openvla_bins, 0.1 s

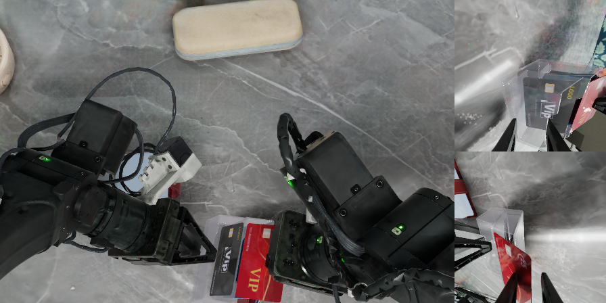R 64 123 674, -37 27 89, 91 30 29, 27. L -35 120 720, 74 41 54, 63 -13 -77, 32. Camera 752, 0 -35 -94

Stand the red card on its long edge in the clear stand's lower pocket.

128 128 128 128 128 128 68 128 128 128 128 128 128 86
